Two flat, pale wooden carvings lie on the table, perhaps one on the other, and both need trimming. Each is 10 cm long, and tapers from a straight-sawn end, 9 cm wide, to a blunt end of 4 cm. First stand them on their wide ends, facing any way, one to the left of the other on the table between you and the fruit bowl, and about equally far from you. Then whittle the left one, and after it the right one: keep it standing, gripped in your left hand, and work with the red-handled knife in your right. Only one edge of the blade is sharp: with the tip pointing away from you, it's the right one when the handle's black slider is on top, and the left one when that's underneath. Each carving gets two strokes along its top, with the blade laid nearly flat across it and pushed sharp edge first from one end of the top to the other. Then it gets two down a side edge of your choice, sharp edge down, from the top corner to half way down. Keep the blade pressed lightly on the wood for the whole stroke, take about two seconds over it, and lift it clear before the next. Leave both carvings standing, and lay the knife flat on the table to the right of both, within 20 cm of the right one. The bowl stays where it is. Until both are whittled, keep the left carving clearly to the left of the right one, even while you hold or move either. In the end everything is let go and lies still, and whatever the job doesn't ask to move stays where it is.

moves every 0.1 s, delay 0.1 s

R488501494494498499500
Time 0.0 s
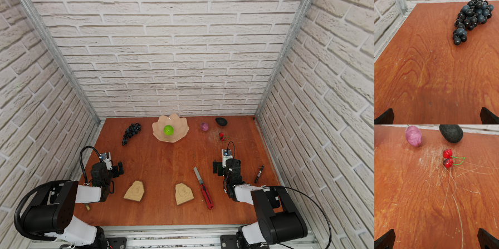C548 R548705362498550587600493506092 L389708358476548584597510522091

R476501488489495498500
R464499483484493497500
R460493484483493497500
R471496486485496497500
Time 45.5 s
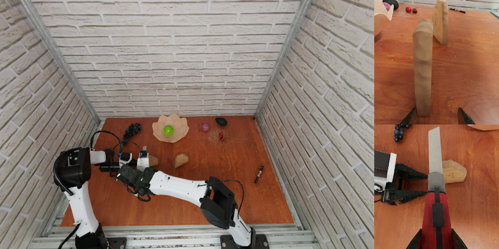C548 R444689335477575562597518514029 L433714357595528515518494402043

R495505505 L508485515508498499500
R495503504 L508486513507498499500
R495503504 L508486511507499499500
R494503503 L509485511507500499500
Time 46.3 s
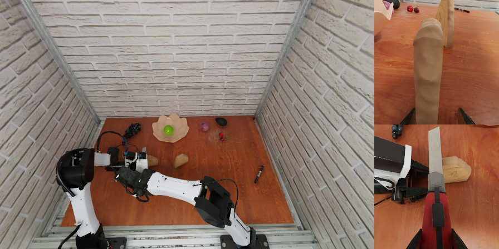C548 R443692336478575563598517514029 L438716359595528517519494402043

R496498502 L501483508507500500500
R496498502 L501483507507500500500
R497498502 L501484507507500500500
R497499501 L500484506508500500500
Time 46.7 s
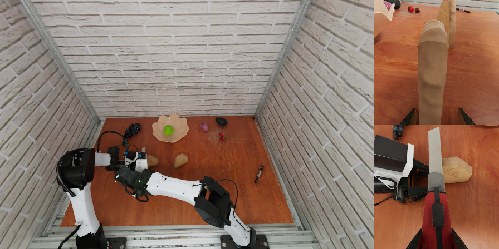C548 R442692336477574563597518514029 L438715359595528517520495402043

L500486506507500500500
L500492503504500499500
L500497501
hold
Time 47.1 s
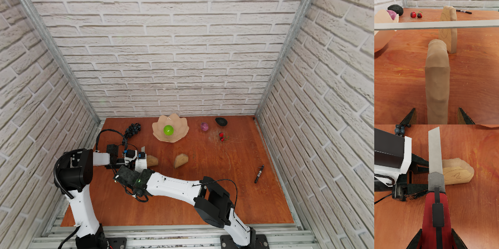C548 R442691336477574564597519514029 L437712361594527519520501402043

hold
hold
R500504500 L501500499499500499460
R498508499 L500500499499500499460
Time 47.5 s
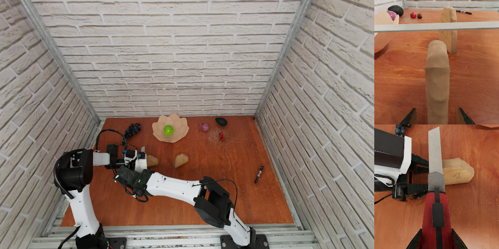C548 R442691336477574564597519514029 L438712361594527519520501402020

R498512499 L500501500500500500480
R498516499 L500501500500500500486
R502521497498499497490 L500501500500500500486
R506525495496499495490 L500501500500500500486
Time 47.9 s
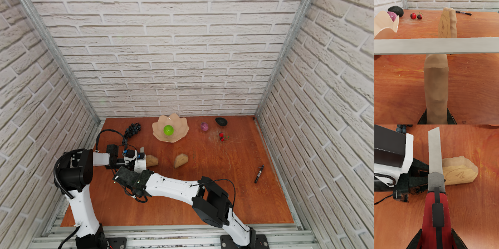C548 R440693337476573564597520514029 L438711361595526519520500402015

R515526494495499493490
R522525495495500492490
R523520496495500493490
R523516494494500494490
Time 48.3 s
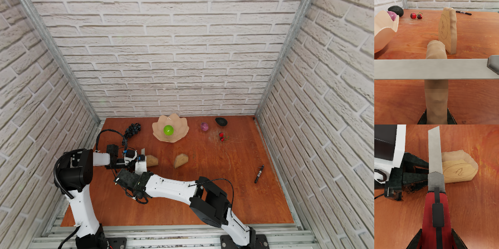C548 R441697337478573565597517514029 L438712361595526519520500402015

R525515494493500494490
R527515494493500494490
R528515494493500494490
R527515495492500494490
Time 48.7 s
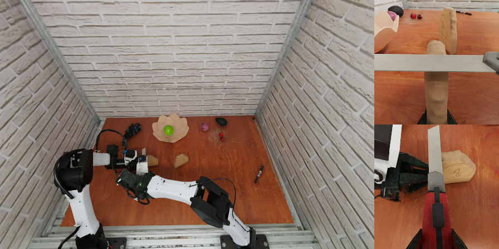C548 R443698337478572565597517514029 L438712361595526519520500402015

R526514495492500494490
R526514495492499494490
R527514495492499495490
R528514495492500495490
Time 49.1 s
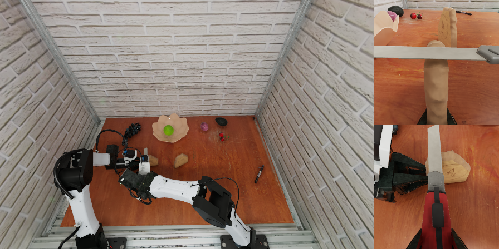C548 R445698337478573565598517515029 L438712361595526519520500402015

R527513495492500495490
R525513494493500495490
R520507495494499497490
R515502496496499499490
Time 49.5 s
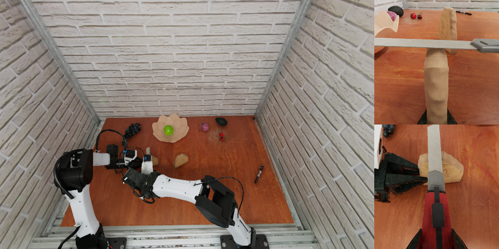C548 R448698338478573565598516515029 L438712361595526519520500402015

R510490497497499500490
R506479498497499501490
R498477496497499501490
R488475495498499502490
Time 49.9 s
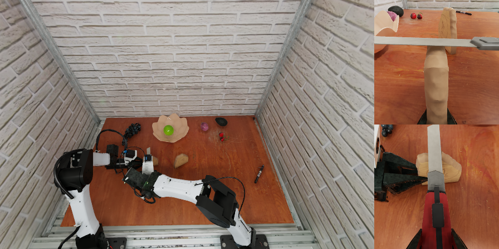C548 R448697338479573565598515515029 L438712361595526519520501402015

R482481494498500503490
R481496492
R489514490496500497490
R497522492496501496490
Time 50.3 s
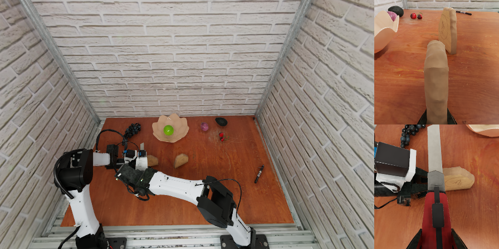C548 R440690337474571565597520517029 L438712361595526519520501402015

R503519495496501497490
R503513498498502499490
R505515497496502498490
R507521495495501497490
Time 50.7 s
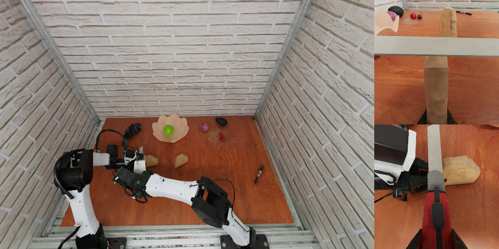C548 R440694336476573564597518516029 L438712361595526519520501402015

R515523495494502495490
R523523496494502494490
R524519496494502495490
R522513496495501496490
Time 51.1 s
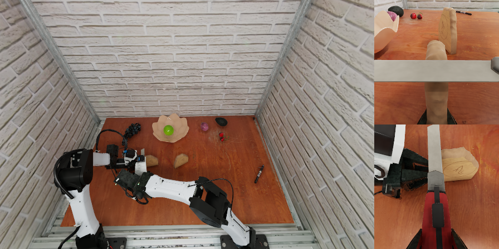C548 R441698336478574564598515516030 L438712361595526519520501402015

R523511496494501496490
R525511496494501495490
R526511496493501496490
R526511496493501496490
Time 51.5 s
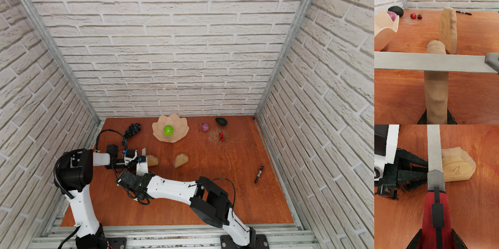C548 R443699336478573565598515515030 L438712361595526519520501402015

R526510496493501496490
R525510496493500496490
R525510496493500496490
R525510496493500496490
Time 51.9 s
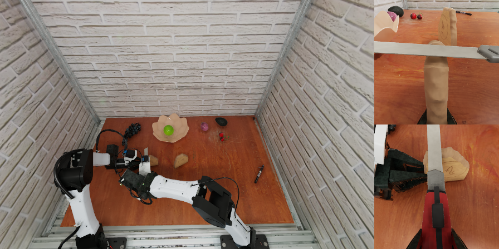C548 R446699337479573564598515515029 L438712361595526519520501402015

R524509496494500496490
R524509496494500496490
R519503497495500498490
R513498498496499501490
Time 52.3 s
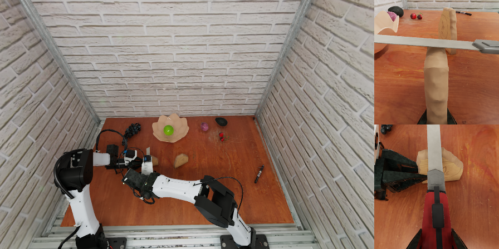C548 R448699337479574564598515515029 L438712361595526519520501402015

R510491498496500505490
R508485498496500510490
R506479498496501514490
R503473499497502517490
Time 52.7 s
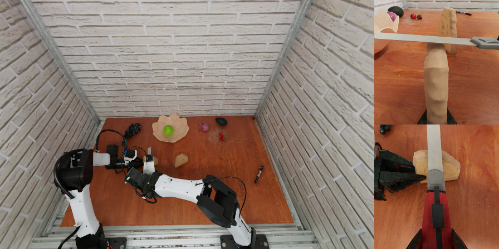C548 R450699338477574563597518515029 L438712361595526519520501402015

R501472500496503523490
R502475500495503528490
R504479500494504531490
R503479500494504533490
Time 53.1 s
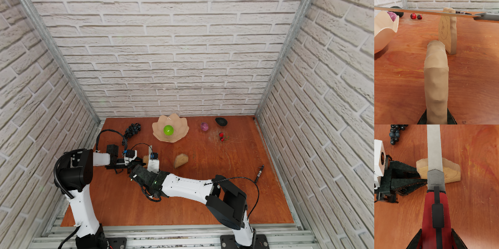C548 R452695338466571562593536510029 L438712361595526519520501402015

R499476500495504534490
R497474500495503536490
R497472501495503536490
R498472501495503537490
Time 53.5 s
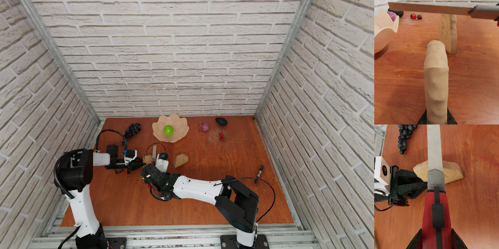C548 R454694338452564561581558503029 L438712361595526519520501402015

R498473501496502537490
R498475500496502537490
R496478500496502538490
R494478500497502538490
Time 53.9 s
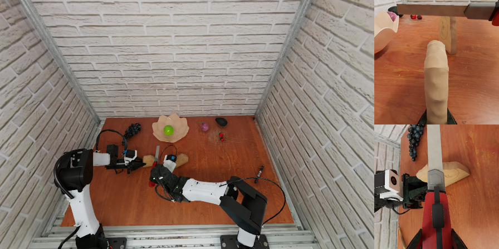C548 R455694339441553561563577495029 L438712361595526519520501402015

R492478500498501536490
R491480500498501533490
R491485500498500530490
R494491499498499522490
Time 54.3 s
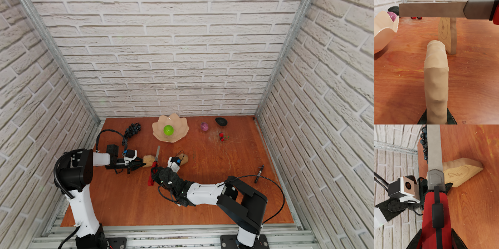C548 R453692339431537562540591490029 L438712361595526519520501402015

R497492498499498516490
R498488499500498511490
R498488498501498509490
R500492498500498506490
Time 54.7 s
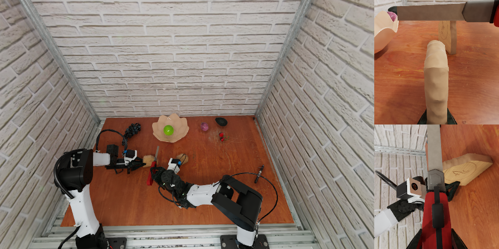C548 R453692339429531563531594489029 L438712361595526519520501402015

R500494498500497505490
R501497498499498504490
R501497498500498503490
R500497498
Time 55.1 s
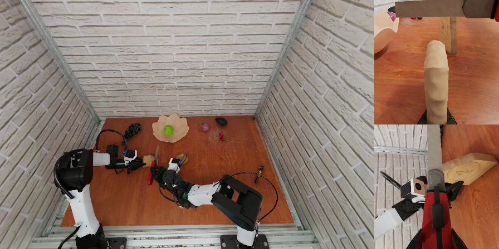C548 R453691339427529562528595489029 L438712361595526519520501402015

R499496499
R500497500
R500497501
R500498501
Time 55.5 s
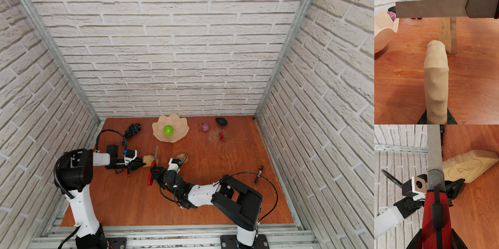C548 R453691339426528561527596489029 L438712361595526519520500402015

R500498501
R500498500
R500498500
R500498500
R500498500
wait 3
R488499504497502501490
R477500508494504503490
R474503508494504503490
R478515503495503500490
R488530496494501496490
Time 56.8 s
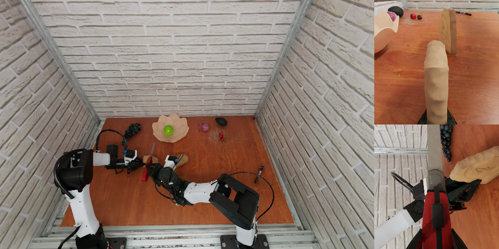C548 R446686341425524562521597487029 L438712361595526519520500402015

R492533494493500494490
R498532495494500495490
R502532496494500495490
R504531497495500497490
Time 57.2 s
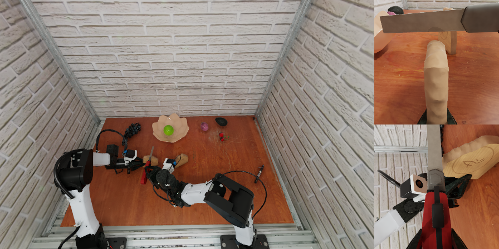C548 R446692340426529561524596484029 L438712361595526519520500402015

R506531497496500498490
R507530497496500499490
R506527498
R506527499497499500490
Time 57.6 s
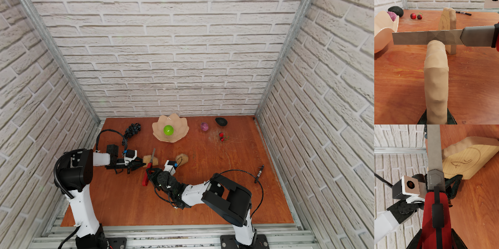C548 R447696339426529561523596483029 L438712361595526519520500402015

R507528499497499500490
R507529498497499500490
R506528498497499500490
R505524497498499501490
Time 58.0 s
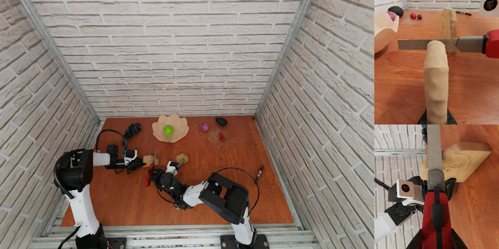C548 R449699340426528562521596482029 L438712361595526519520500402015

R504523497498498502490
R502522496498498502490
R501521496498498502490
R500521495498497502490
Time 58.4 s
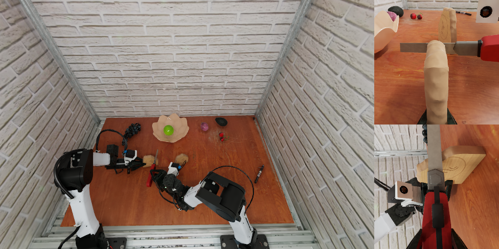C548 R450701340425524562517597484029 L438712361595526519520500402015

R499522495498497502490
R501521498498499501490
R503520500498500500490
R512517501498501499490
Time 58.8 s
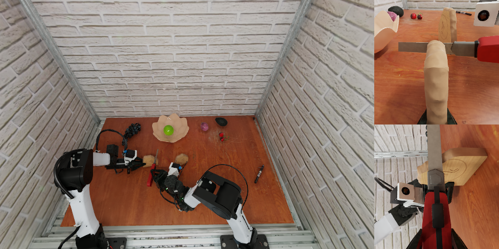C548 R450701341425520563513598486029 L438712361595526519520500402015

R521514504498502498490
R514496503498501495490
R502473502498500493490
R482455497499498493490
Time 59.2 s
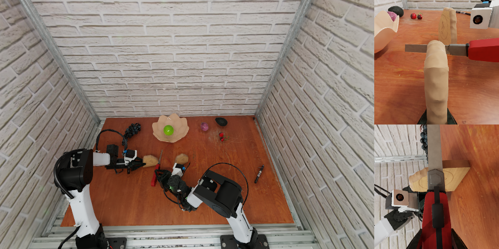C548 R456702343427524564517597482029 L438712361595526519520500402015

R469451495500498491490
R472480493499498490490
R484513493496499487490
R496534496495501487490
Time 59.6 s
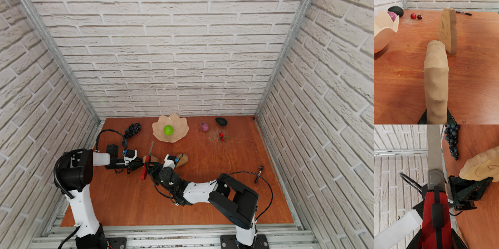C548 R445684340424521562516598487029 L438712361595526519520500402015

R496532500496502490490
R493529499497501492490
R491528496496499493490
R496530495496498494490
